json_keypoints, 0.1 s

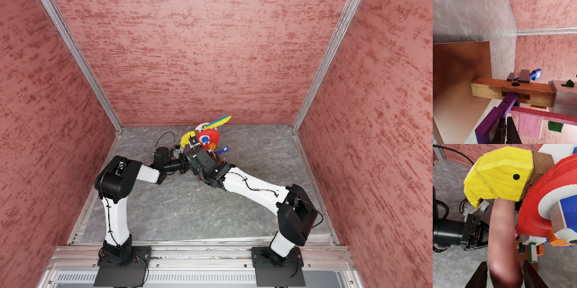R 346 16 229, 78 27 -56, 42 -90 14, 33. L 421 45 87, 38 -89 -25, 5 -25 97, 0. Camera -124 -60 889, 64 0 -77, 0 -100 0
{"right": {"points": [252.4, -17.3, 296.5, 335.1, 39.5, 225.5, 357.4, -8.4, 233.2]}, "left": {"points": [374.7, 151.8, 117.4, 421.1, 42.6, 96.9, 420.1, 47.6, 77.6]}}

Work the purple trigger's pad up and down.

{"right": {"points": [269.0, -10.2, 297.4, 359.1, 32.5, 229.8, 367.4, 14.5, 232.6]}, "left": {"points": [370.6, 152.7, 106.6, 415.7, 43.9, 81.3, 413.4, 49.3, 62.1]}}
